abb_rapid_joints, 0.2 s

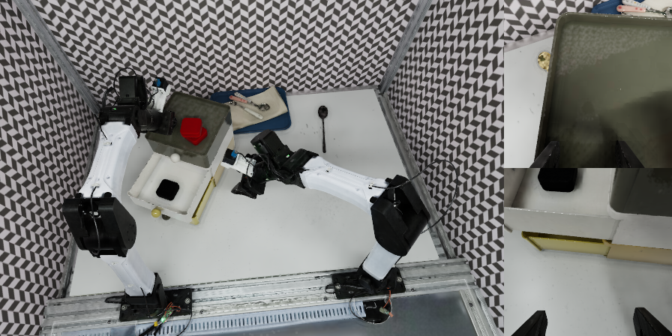R joints 41 98 72 -23 -22 -23, 298 44 147, 19 68 -71, 95 -30 -2, 69. L joints -5 105 102 -50 9 13, 481 243 221, 58 -21 -79, -35 -94 -1, 43. Camera -116 29 942, 49 -3 -87, -9 -100 -2
T_ROB_R: MoveAbsJ [41.2,97.8,72.0,-23.1,-22.4,-22.7], vmax, fine, tool0;
T_ROB_R: g_MoveTo 69.3;
T_ROB_L: MoveAbsJ [-4.9,104.7,102.2,-49.7,9.5,13.1], vmax, fine, tool0;
T_ROB_L: g_MoveTo 42.7;

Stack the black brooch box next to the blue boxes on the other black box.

T_ROB_R: MoveAbsJ [34.7,95.1,68.3,-23.4,-29.5,-31.1], vmax, fine, tool0;
T_ROB_R: g_MoveTo 69.6;
T_ROB_L: MoveAbsJ [-4.9,106.6,100.9,-51.2,8.9,13.4], vmax, fine, tool0;
T_ROB_L: g_MoveTo 44.2;
